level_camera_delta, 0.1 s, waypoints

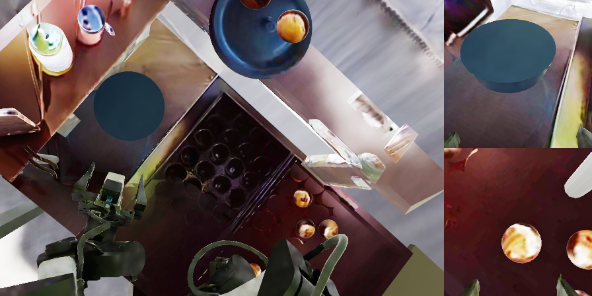R 211 913 -260, 56 83 -2, -3 0 -100, 60. L -42 902 -40, 24 45 86, 96 1 -27, 92. Camera 962, 19 98 2, 98 -19 0

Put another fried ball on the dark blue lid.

R506508500500500501506 L500500500501500499501
